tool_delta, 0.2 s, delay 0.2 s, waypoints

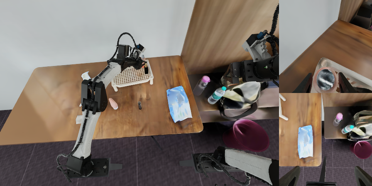R 341 379 285, -3 88 48, 100 1 4, 94. L -23 608 620, 68 51 52, 61 0 -79, 45. Camera 700, -7 86 51, 100 8 0

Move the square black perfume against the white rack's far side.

R500500500 L526507479500502500501
